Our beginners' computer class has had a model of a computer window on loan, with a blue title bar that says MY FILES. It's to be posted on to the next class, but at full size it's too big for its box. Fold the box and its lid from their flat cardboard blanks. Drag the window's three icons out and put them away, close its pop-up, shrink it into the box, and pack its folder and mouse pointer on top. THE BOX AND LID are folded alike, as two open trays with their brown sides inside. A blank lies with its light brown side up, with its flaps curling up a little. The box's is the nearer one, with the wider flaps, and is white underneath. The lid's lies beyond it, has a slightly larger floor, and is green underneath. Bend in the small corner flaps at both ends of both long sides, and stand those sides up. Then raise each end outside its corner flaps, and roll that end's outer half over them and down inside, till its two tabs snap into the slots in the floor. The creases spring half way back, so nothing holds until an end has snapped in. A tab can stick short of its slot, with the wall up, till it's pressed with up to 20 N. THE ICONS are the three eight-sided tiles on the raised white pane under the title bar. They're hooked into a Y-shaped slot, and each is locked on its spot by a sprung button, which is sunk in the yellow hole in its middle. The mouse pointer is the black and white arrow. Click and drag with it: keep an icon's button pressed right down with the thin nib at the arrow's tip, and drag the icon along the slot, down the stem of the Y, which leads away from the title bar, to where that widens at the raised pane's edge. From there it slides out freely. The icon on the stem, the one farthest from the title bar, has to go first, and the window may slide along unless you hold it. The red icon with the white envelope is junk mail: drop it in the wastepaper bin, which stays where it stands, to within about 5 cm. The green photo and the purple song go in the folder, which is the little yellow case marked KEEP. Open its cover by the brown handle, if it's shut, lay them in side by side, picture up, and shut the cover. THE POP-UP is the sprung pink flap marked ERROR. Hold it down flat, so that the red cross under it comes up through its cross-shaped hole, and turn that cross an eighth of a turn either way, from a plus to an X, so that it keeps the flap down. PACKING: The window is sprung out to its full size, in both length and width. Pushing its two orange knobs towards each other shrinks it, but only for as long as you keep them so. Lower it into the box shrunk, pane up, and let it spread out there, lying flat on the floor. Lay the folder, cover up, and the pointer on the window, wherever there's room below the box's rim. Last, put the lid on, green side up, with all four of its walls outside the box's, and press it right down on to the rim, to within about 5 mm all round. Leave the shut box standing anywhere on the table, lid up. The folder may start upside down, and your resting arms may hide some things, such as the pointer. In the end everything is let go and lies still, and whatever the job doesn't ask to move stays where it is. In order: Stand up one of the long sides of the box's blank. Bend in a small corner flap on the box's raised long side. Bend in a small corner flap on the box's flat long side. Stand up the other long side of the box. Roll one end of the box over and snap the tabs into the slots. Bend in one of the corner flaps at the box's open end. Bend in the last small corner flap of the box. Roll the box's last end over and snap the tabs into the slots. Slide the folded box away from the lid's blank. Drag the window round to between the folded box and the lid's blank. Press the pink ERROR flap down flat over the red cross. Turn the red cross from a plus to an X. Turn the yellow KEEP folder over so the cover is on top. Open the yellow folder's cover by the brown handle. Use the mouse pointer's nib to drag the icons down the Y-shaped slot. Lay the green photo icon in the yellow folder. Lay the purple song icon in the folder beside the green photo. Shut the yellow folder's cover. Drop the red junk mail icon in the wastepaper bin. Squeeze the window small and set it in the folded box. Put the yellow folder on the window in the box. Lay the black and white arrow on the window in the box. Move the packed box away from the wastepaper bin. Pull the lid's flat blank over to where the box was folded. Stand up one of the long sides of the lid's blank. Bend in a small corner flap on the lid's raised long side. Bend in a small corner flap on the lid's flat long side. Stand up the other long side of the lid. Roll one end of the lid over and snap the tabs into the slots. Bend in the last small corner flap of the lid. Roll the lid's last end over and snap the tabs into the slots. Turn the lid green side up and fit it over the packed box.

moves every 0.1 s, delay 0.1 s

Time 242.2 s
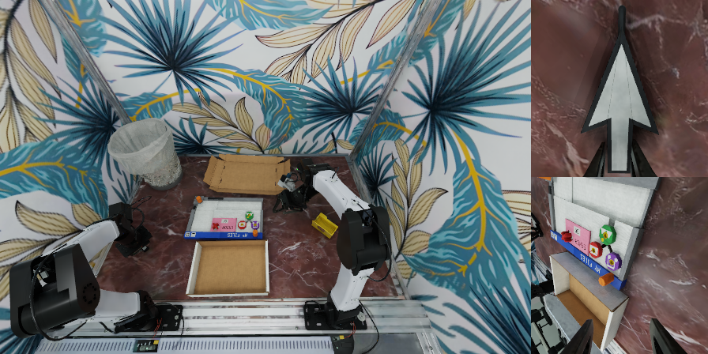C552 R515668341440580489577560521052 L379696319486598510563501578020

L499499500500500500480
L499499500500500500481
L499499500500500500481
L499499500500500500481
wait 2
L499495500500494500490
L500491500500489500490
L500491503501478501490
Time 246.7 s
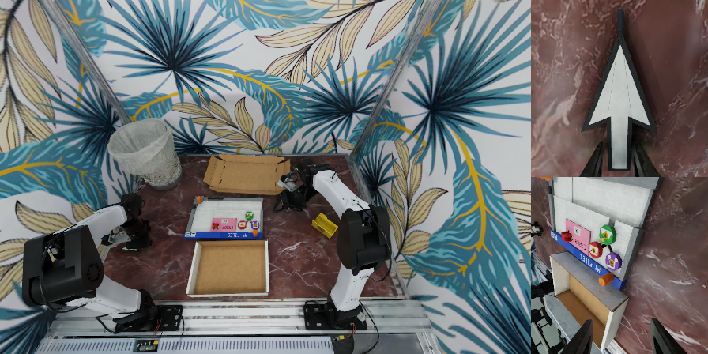C552 R515668341440580489577560521052 L379695321482598494473501596029

hold
hold
hold
L500501499500500500517
L500501499500500500517
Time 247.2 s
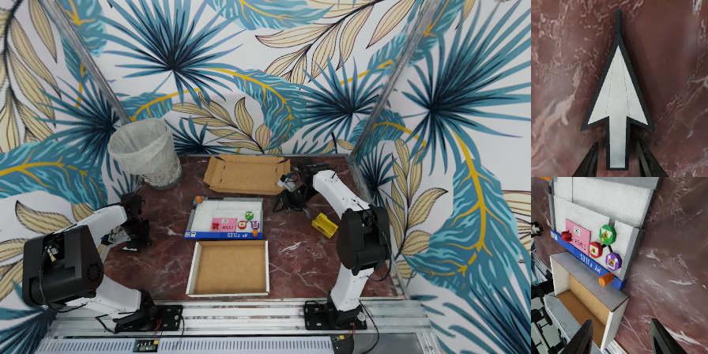C552 R515668341440580489577560521052 L379695321482598494472501596037

L500500499500500500509
hold
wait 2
L500486499
L500472499
L500469500501515498500
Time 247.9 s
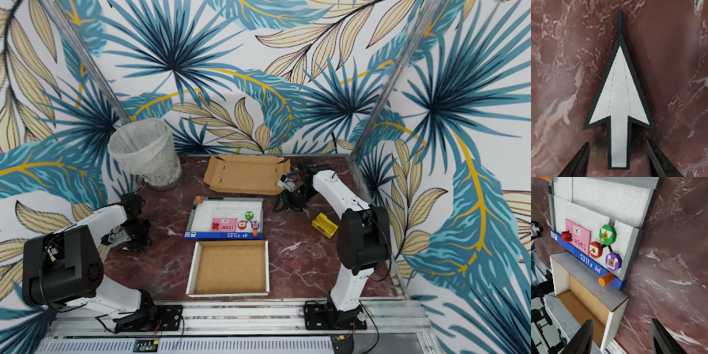C552 R515668341440580489577560521052 L379694321482598493472502596050

L500471500502529496500
L502482496500546494500
L503488497498556491500
L503491499497563490500
L504491501497567490500
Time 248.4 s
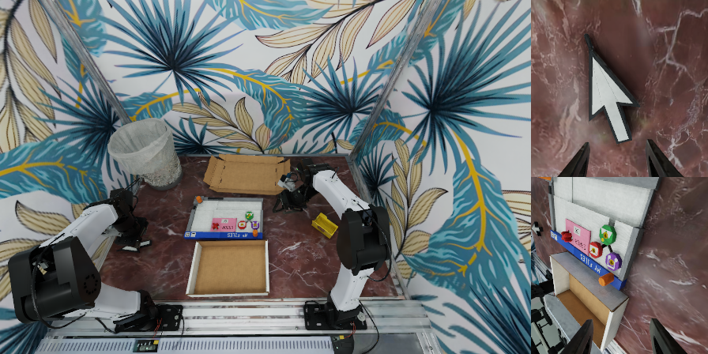C552 R515668341440580489577560521052 L378686321485599499511503599050

L505490503498569490500
L505490504497569490500
L505491503495569491500
L504493502494569491500
L505497500493569492500
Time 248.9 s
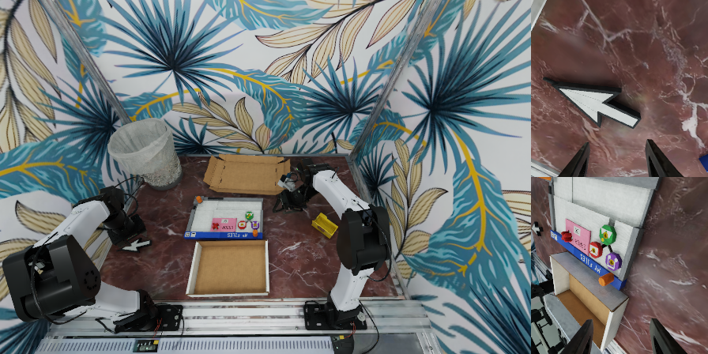C552 R515668341440580489577560521052 L379683322494600499578505562050

L504499498492569494500
L504501498491569495500
L502501499491568497500
L502501501492568499500
L500500501492568501500
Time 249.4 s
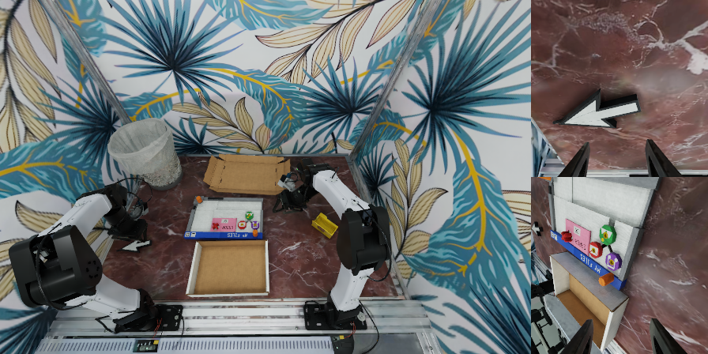C552 R515668341440580489577560521052 L381683321495599490599503487050

L499500501492568502500
L498501501492568504500
L498502501494567505500
L498502501495567506500
L498499504499549504500
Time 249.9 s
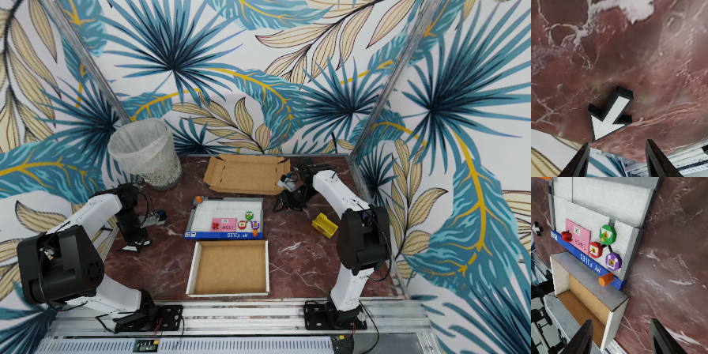C552 R515668341440580489577560521052 L381684319481597487559500419050

L498497507501531502500
L498499507502516501500
L500500505502509499500
L502500503502506499500
L503500502503504498500
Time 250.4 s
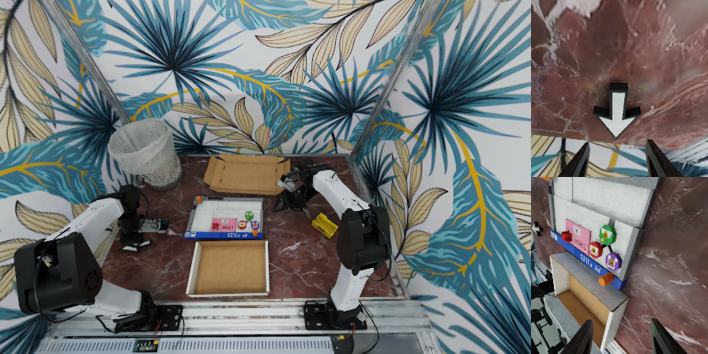C552 R515668341440580489577560521052 L380684319474596492530500405050

L503500502503503498500
L503501502503503498500
L503500502503502498500
L503500502503502498500
L503500502503502498500
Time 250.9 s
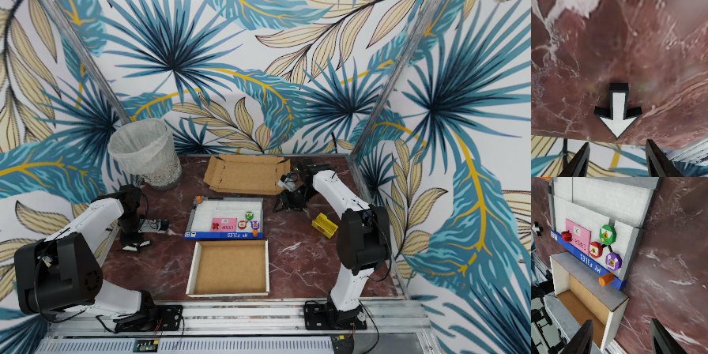C552 R515668341440580489577560521052 L380684319474596492529500404050

L503500502503502498500
L503500502503502498500
L503500501503502498500
L503500501503502498500
L503500501502502498500
L503500502
L503500502
L503500502
L503500502
L503500502
L503500502
L502500501
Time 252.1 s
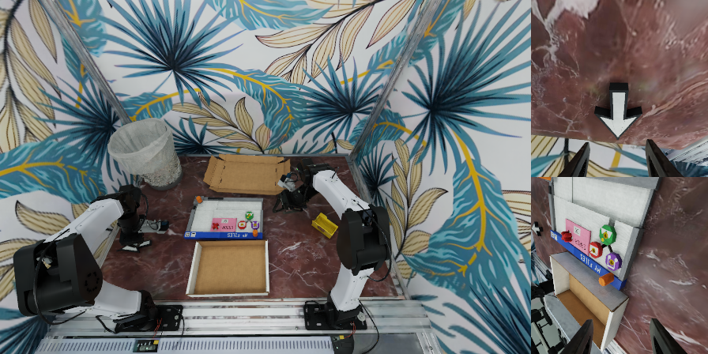C552 R515668341440580489577560521052 L380684319474596493528500404050

L502500501
L502500501
L502501500
L502501500
L501509499
L501516499
